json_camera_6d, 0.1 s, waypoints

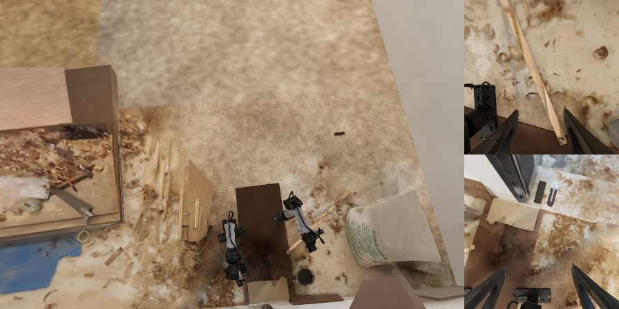R 36 786 1973, 17 73 67, -94 31 -10, 92. L 563 593 2230, 33 15 93, 33 91 -27, 63. Camera 2440, 0 -33 -94
{"right": {"position": [0.036, 0.786, 1.973], "rotation": [0.281, 0.611, -0.740, -0.944, 0.313, -0.100], "gripper": 0.092}, "left": {"position": [0.563, 0.593, 2.230], "rotation": [0.885, -0.392, -0.250, 0.327, 0.907, -0.265], "gripper": 0.063}}

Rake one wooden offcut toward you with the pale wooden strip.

{"right": {"position": [0.036, 0.786, 1.973], "rotation": [0.281, 0.611, -0.740, -0.944, 0.313, -0.100], "gripper": 0.092}, "left": {"position": [0.565, 0.589, 2.265], "rotation": [0.704, -0.683, -0.196, 0.642, 0.730, -0.236], "gripper": 0.064}}
